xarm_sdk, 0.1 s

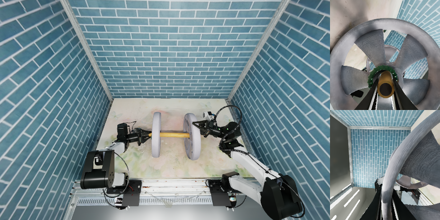R 258 -98 304, 31 95 8, 7 6 -100, 16. L 285 161 139, 32 -93 -20, 57 2 82, 29. Camera -109 75 879, 63 -2 -77, -1 -100 1
right.set_servo_cartesian([257.7, -98.4, 304.4, -85.5, -2.7, -18.2])
right.set_gripper_position(143)
left.set_servo_cartesian([284.7, 161.4, 139.3, 103.6, 32.1, 26.4])
left.set_gripper_position(266)

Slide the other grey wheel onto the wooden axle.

right.set_servo_cartesian([258.5, -80.6, 303.0, -84.3, -5.0, -21.2])
right.set_gripper_position(0)
left.set_servo_cartesian([284.5, 161.3, 139.3, 103.6, 32.1, 26.4])
left.set_gripper_position(0)
